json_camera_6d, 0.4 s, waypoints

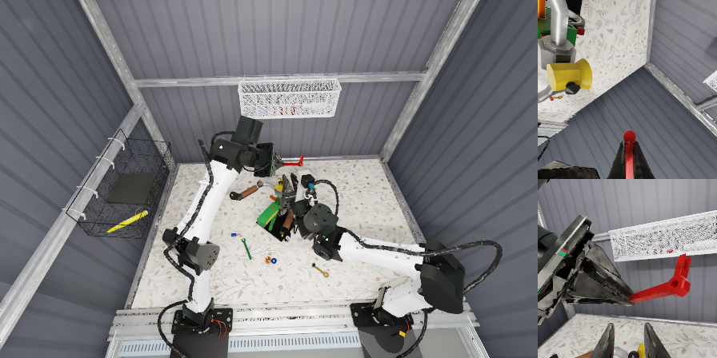R 62 -5 706, -29 -84 46, 94 -16 31, 27. L 39 -49 738, 65 9 75, 9 -100 5, 7. Camera 898, -1 -64 -77
{"right": {"position": [0.062, -0.005, 0.706], "rotation": [0.188, -0.522, -0.832, 0.937, -0.159, 0.312], "gripper": 0.027}, "left": {"position": [0.039, -0.049, 0.738], "rotation": [-0.752, -0.031, 0.658, 0.086, -0.995, 0.051], "gripper": 0.007}}

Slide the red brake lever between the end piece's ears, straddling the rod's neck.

{"right": {"position": [0.072, -0.004, 0.701], "rotation": [0.602, -0.330, -0.727, 0.780, 0.047, 0.624], "gripper": 0.025}, "left": {"position": [0.038, -0.049, 0.736], "rotation": [-0.752, -0.031, 0.659, 0.086, -0.995, 0.051], "gripper": 0.000}}
